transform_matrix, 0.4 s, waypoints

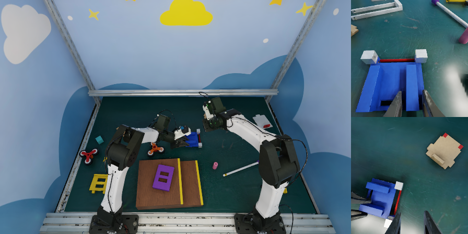R 436 -125 125, 49 14 -86, 29 -96 1, 33. L 391 -16 30, 2 -86 -51, -100 -3 0, 26. Camera -126 36 892, 63 1 -78, 0 -100 -1
right matrix: 0.821 0.287 0.494 0.436 0.251 -0.958 0.140 -0.125 0.513 0.009 -0.858 0.125; gripper: 0.033
left matrix: 0.018 -1.000 0.021 0.391 -0.508 -0.027 -0.861 -0.016 0.861 0.005 -0.508 0.030; gripper: 0.026

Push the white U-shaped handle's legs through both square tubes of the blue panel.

right matrix: 0.822 0.287 0.492 0.436 0.251 -0.958 0.139 -0.125 0.511 0.009 -0.859 0.125
left matrix: 0.017 -1.000 0.022 0.391 -0.508 -0.027 -0.861 -0.016 0.861 0.003 -0.508 0.030; gripper: 0.015
